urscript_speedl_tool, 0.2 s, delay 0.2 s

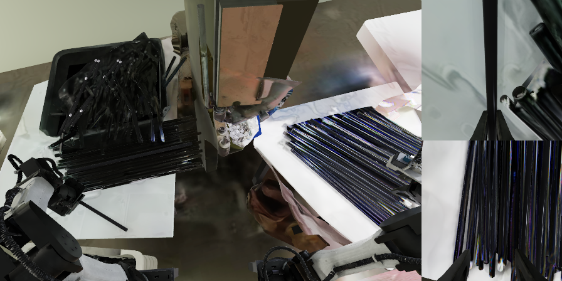R 548 659 193, -20 94 28, 62 -10 78, 50. L -451 794 177, -12 99 7, 47 0 88, 10. Camera 798, 0 89 46, 100 0 0

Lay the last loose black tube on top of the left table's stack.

speedl(in_tool([0.000, 0.000, 0.000, 0.00, 0.00, 0.00]), a=5) # right
rq_move(120) # right
speedl(in_tool([0.001, 0.016, -0.191, -0.06, 0.02, -0.12]), a=5) # left
rq_move(255) # left
